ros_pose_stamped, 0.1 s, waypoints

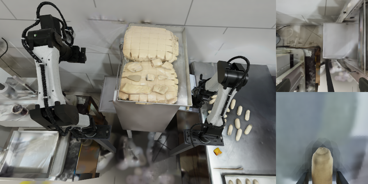R 256 -300 35, 1 26 -96, -24 -93 -26, 37. L 273 363 487, 45 2 -89, 1 -100 -2, 94. Camera -183 43 1047, 46 2 -89, 5 -100 0
right_pose: {position: {x: 0.2558, y: -0.2998, z: 0.0354}, orientation: {x: -0.983, y: 0.122, z: 0.010, w: 0.133}}
right_gripper: {position: 0.0371}
left_pose: {position: {x: 0.2729, y: 0.3628, z: 0.4870}, orientation: {x: -0.973, y: -0.005, z: -0.232, w: 0.009}}
left_gripper: {position: 0.0940}

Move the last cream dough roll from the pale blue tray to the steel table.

right_pose: {position: {x: 0.2557, y: -0.2992, z: 0.0355}, orientation: {x: -0.984, y: 0.119, z: 0.015, w: 0.133}}
right_gripper: {position: 0.0197}
left_pose: {position: {x: 0.2728, y: 0.3627, z: 0.4872}, orientation: {x: -0.973, y: -0.005, z: -0.232, w: 0.009}}
